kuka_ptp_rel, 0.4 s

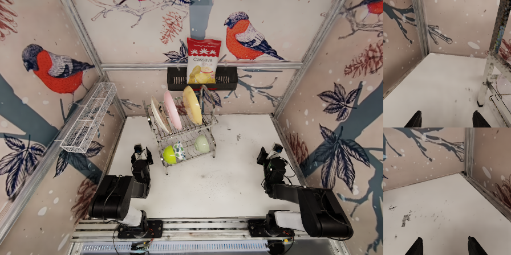R joints -1 77 11 55 14 8, 349 -353 137, 95 -26 -19, -29 -95 -10, 44. L joints -3 87 12 69 -19 -1, 360 342 135, 95 29 -13, 28 -96 -3, 51. Camera -111 62 898, 64 0 -77, -1 -100 -1

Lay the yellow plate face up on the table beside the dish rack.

R: PTP_REL {A1 0.84, A2 -11.19, A3 2.98, A4 -14.40, A5 -9.95, A6 -1.78}
R: GRIP(36.4)
L: PTP_REL {A1 4.73, A2 -6.06, A3 -0.37, A4 -5.15, A5 11.50, A6 0.96}
L: GRIP(51.0)
